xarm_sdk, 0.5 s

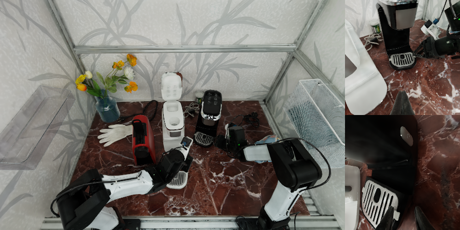R 410 -173 28, 65 37 -66, -10 -82 -56, 28. L 283 -2 149, 76 -52 -39, -57 -82 -1, 0. Camera -108 63 861, 65 1 -76, 0 -100 -1
right.set_servo_cartesian([410.0, -173.0, 28.1, -139.7, -29.7, -30.0])
right.set_gripper_position(245)
left.set_servo_cartesian([283.0, -2.2, 149.3, -178.1, -66.9, -36.2])
left.set_gripper_position(0)

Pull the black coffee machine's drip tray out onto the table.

right.set_servo_cartesian([408.2, -173.9, 59.9, -142.2, -27.3, -30.7])
right.set_gripper_position(249)
left.set_servo_cartesian([283.0, -2.2, 149.4, -178.2, -67.0, -36.0])
